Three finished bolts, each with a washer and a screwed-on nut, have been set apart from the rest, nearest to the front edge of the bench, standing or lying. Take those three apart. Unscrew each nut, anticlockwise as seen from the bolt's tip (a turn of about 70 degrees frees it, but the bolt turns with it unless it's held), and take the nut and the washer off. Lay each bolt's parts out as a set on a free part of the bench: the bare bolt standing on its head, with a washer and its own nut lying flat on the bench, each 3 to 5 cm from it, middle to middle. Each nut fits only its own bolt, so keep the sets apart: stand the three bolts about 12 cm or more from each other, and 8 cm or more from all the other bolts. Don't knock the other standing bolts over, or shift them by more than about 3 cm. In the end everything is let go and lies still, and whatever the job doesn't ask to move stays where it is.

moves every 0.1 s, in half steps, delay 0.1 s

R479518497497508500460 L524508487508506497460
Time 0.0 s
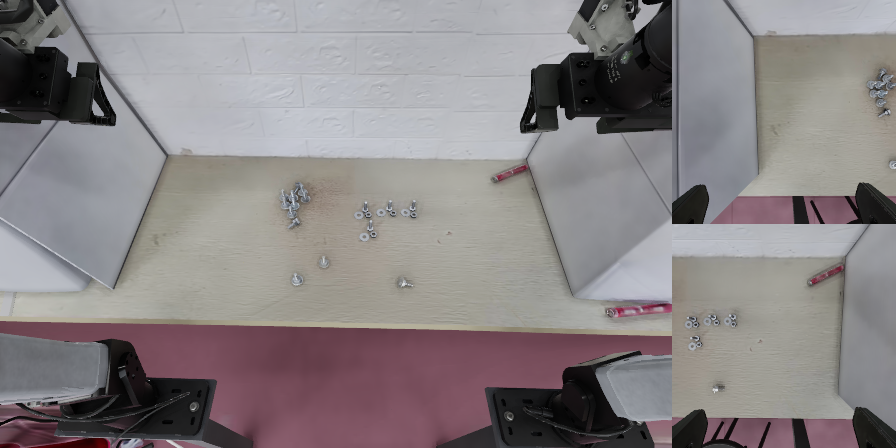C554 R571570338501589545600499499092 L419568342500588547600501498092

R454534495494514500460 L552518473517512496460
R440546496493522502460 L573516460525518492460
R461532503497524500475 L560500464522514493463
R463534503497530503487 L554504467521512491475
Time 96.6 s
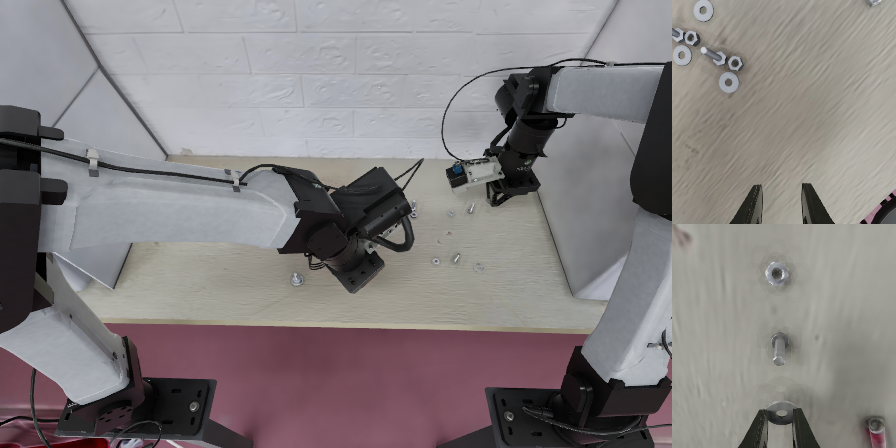C554 R581636364500600502489498599017 L510628325522592533563513424026

R508520499 L497502500
R507518498 L497502500
R508516499
R507510501
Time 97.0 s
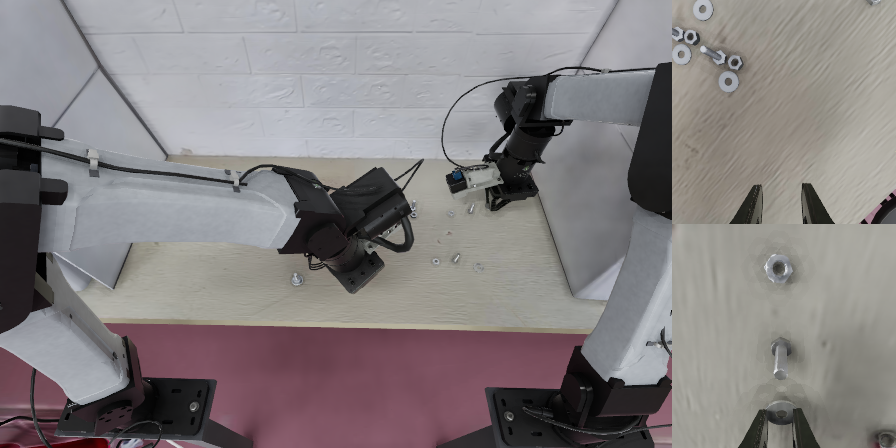C554 R581639364500600502488498599017 L510629325521592533563513424026

R504510498497498500490
R500510500
R502508501
hold
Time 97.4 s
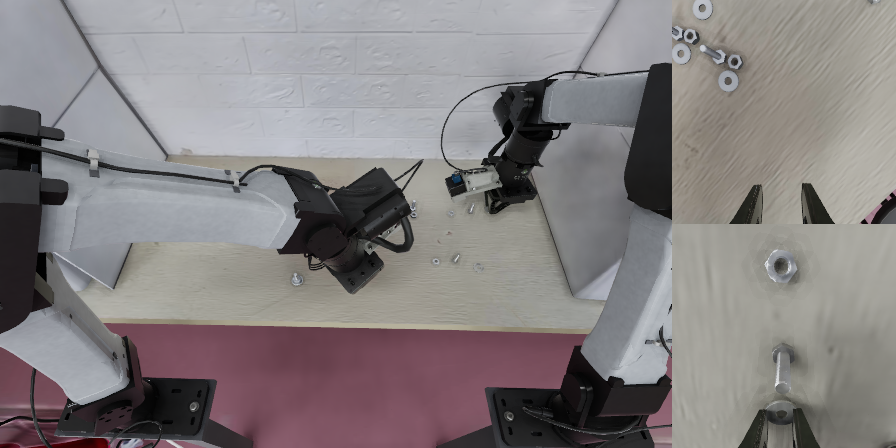C554 R582642364500600501488499599017 L510629325521592533563513424026

hold
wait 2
R502498501502496501514 L479478503493500502500
R502498501502498501512 L458458506486500501500
R500498500502498501509 L462446507484502497500
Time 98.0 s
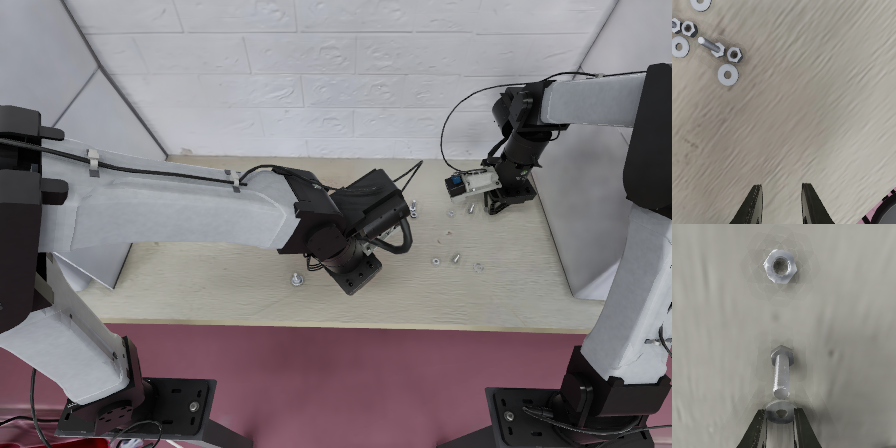C554 R582642365500600501487499599023 L507630324517594530563513423026

R499470502504500501500 L472438511485502490500
R498440509509500502500 L473446504482504493500
R497420519513500503500 L470456501483506496500
R485394521516498506488 L460460500480506499500
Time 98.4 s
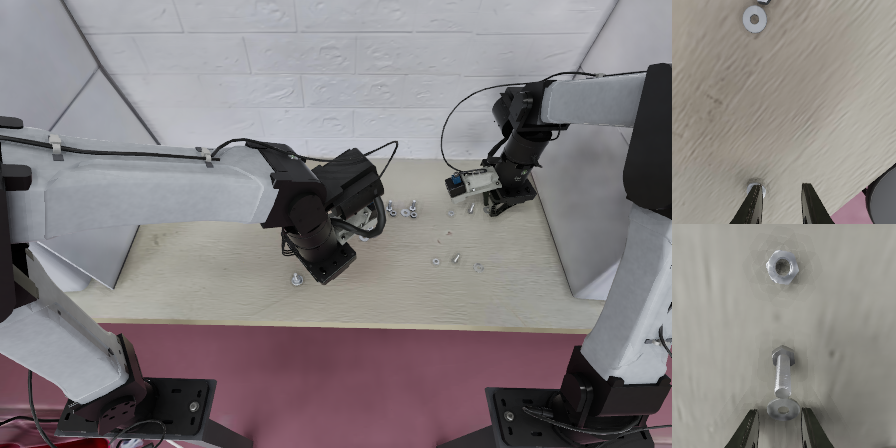C554 R582641364500600500487500599028 L496627324510597520564509423026

R471376522522498508488 L450458500477506502500
R472396521520498507494 L471458504485506495500
R451430505518502518500 L483482501487506494500
R428460486513502527500 L482506493484506500500
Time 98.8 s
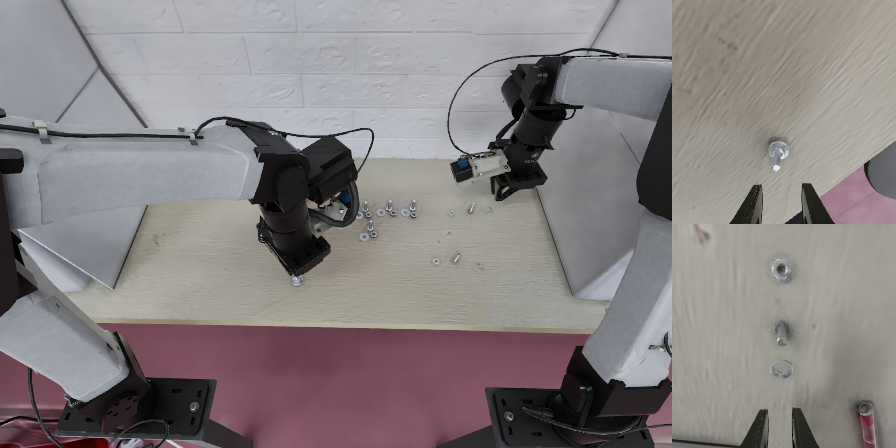C554 R581631364499600503486497599016 L486627323502600507563504422026

R409474462508506533500 L468528486479504506500
R425474470507506529500 L473528485482504506500
R421468472507508532500 L480522483483502504500
R414466474510510535500 L492504488487502500500
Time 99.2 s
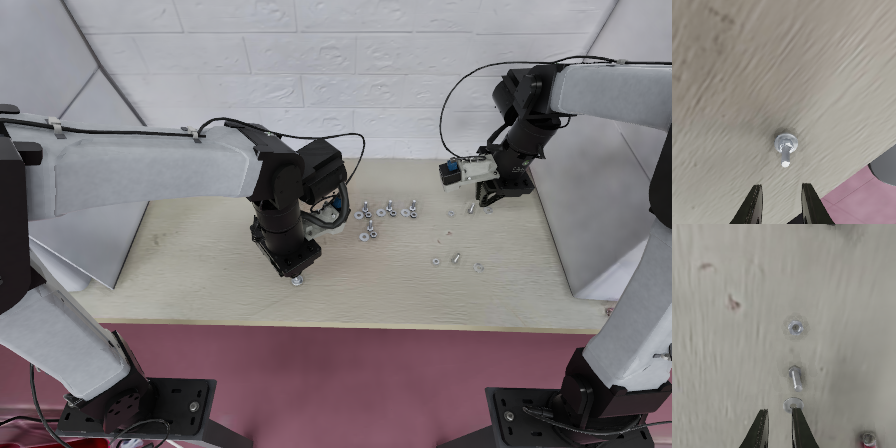C554 R571631360488599505487494599016 L482630323499600501562501421026

R402462467510510540500 L497500492491500498500
R395460463509510542500 L501500496494500498500
R396460461508510543500 L507498498498502499500
R398462460505510544500 L508498499501504498500
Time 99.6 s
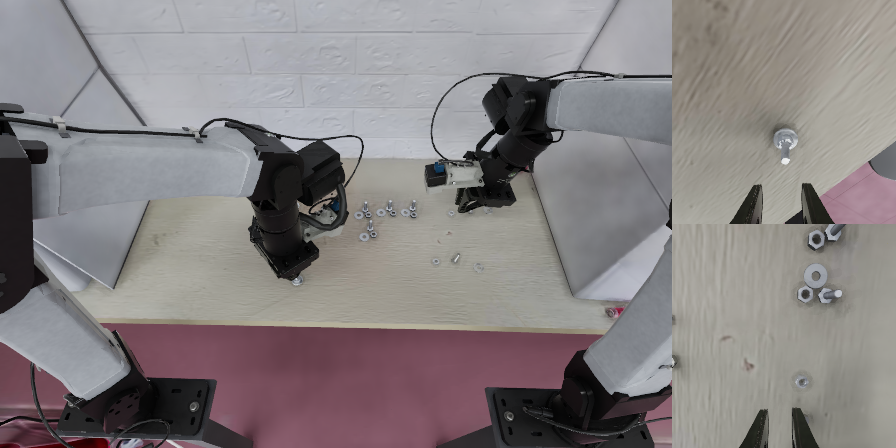C554 R559630355473596510492487599016 L481631322498600499561500421026

R402462458505510544500 L507498501
R409464462503510539500 L506498500
R421464464501510535500 L506498500
R434466470500510531500 L506498500
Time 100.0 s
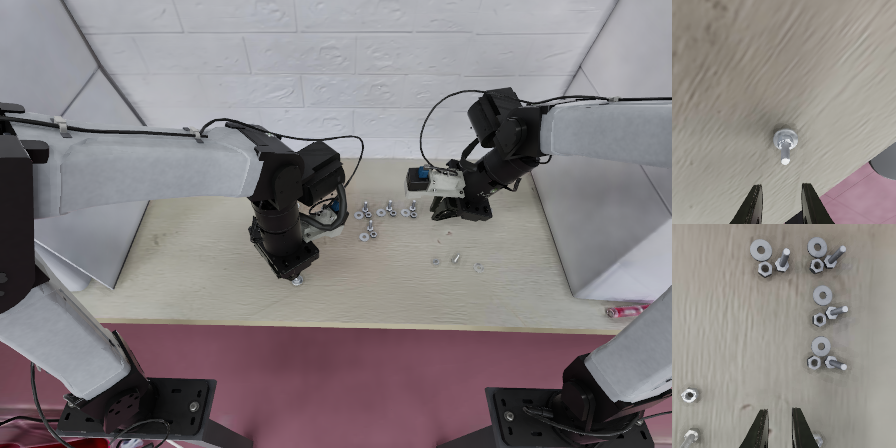C554 R546629351457589515497482598016 L481631322498600499561500421026

R448466474499508526500 L506498500
R460464482499506520500 L506498500
R469462487503502515500 L506498500
R480470493501502511500 L506498500
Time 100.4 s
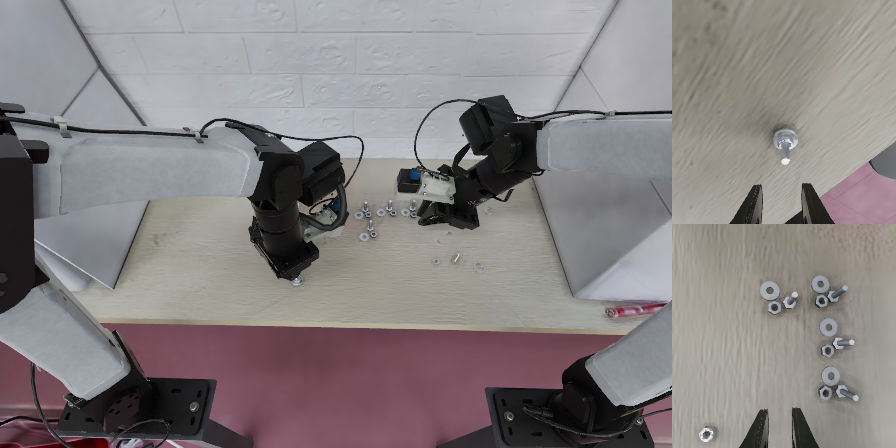C554 R540628348450585516502483599016 L481631322498600499561500421026

R487478494499502510500 L506498500
R491486495498502509500 L506498500
R493492496496502507500 L504498501
R495496496495504506500 L503498503
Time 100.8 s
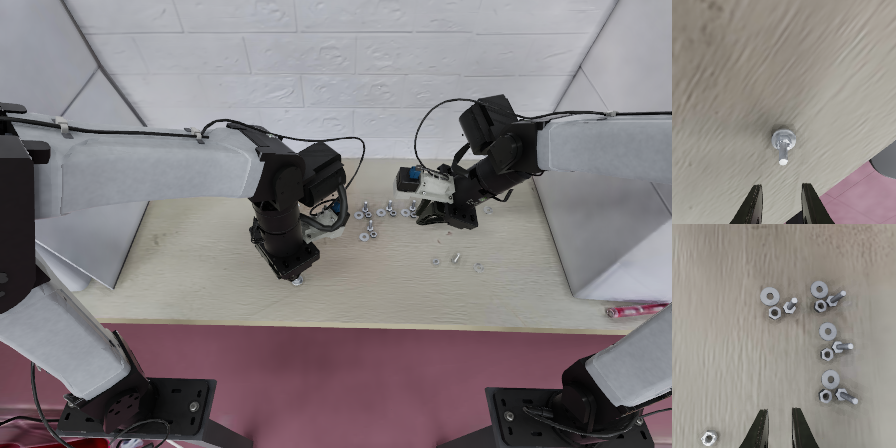C554 R539628347449585516503483599016 L482631322498600499560500420026

R495502496493504505500 L503496503
R494502495493504505500 L503496503
R494500495495502506500 L503496503
R494494498496502505500 L503496503
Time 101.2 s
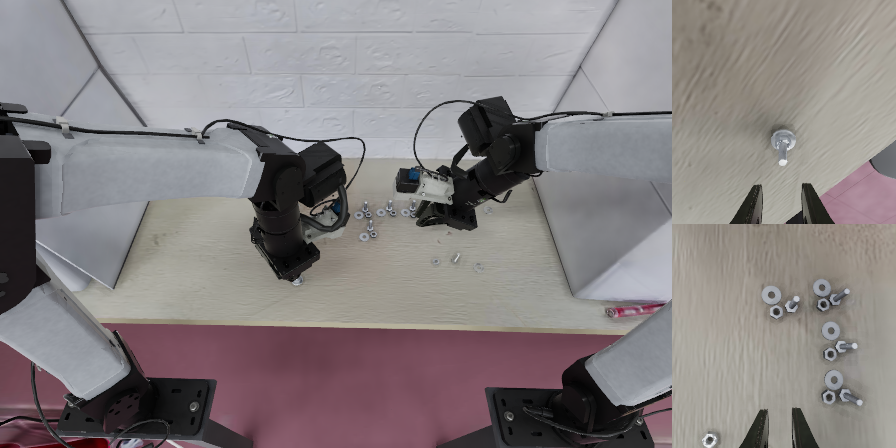C554 R539629347450585515503485599016 L482631322498600499560500420026

R494494498498502506500 L503496503
R494494498498502506500 L503496503
R494492498498502506500 L503496503
R494492498498502506500 L503496503
R494492498498502506500 L503496503
R494492498498502506500 L503496503
R494492498498502506500 L503496503
R494492498 L502498501
R496494499
R498494499
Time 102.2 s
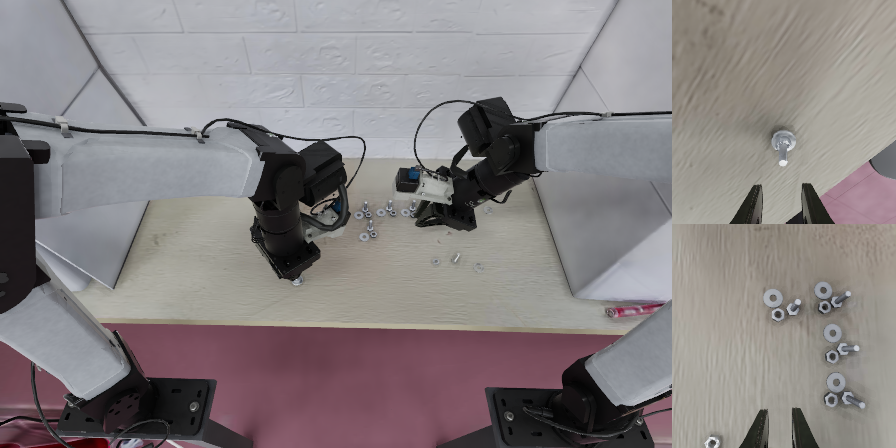C554 R538629347448584514504486599016 L482631322499600499560500420026

R500496500
hold
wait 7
L503514503
R500498500 L506524505
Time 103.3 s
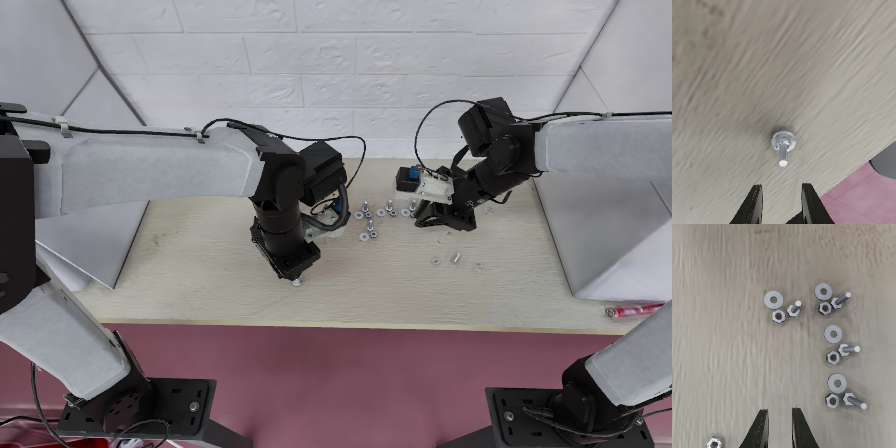C554 R538629347448584514504487599016 L482631323499600500560501420026

R500500500 L503532503
L494532495495500506500
L491532492495500506500
L489532491495500506500
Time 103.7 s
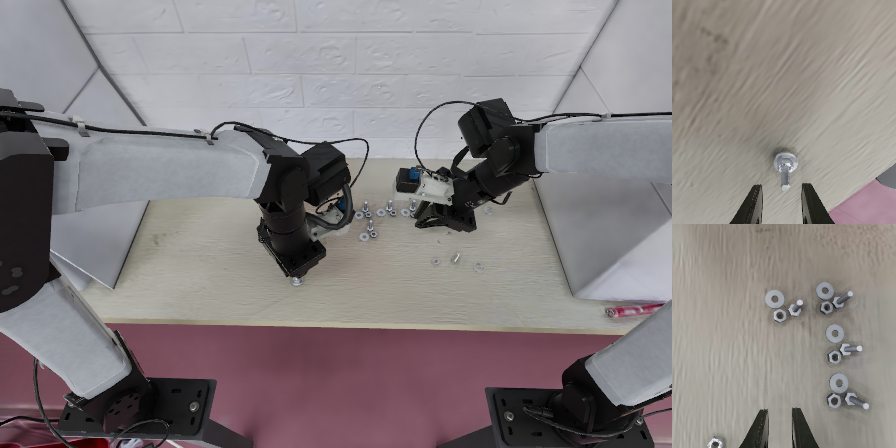C554 R538629347448584513504487599016 L485633325501600502560501420026

L488536490495500506500
L486534488495500506500
L485532487494500508500
L486532485494500508500
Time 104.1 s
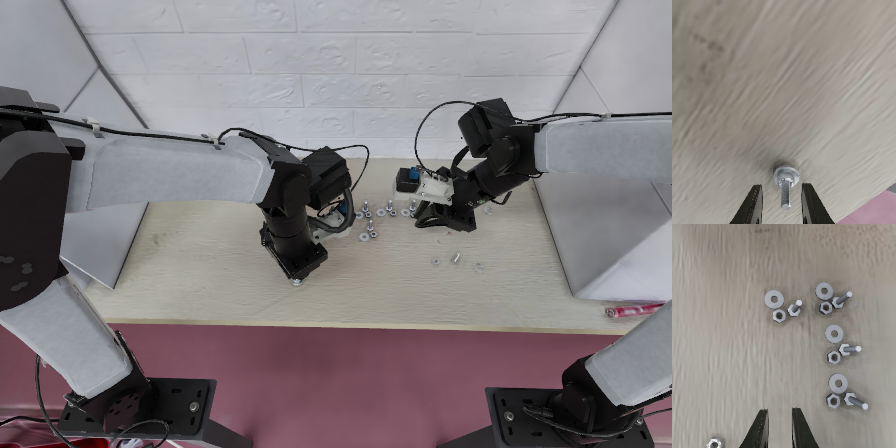C554 R538629347448584514504487599016 L485636325502600502560501420026

L488528487495500506500
L485524487495500506500
L485518487495500506500
L485518487495500506500
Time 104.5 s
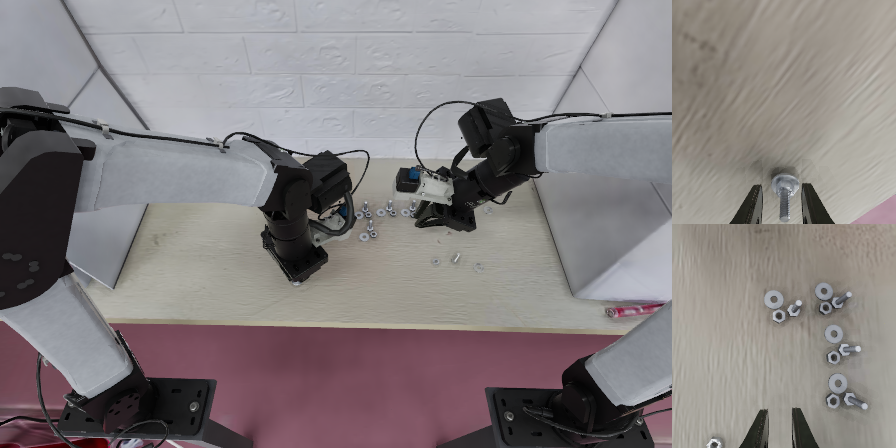C554 R538629347448584514504486599016 L485637325501600502560501420026

L485518487495500506500
L485518487495500506500
L486516488495500506500
L486516488495500506500
L489514491496500505500
L489512491496500505500
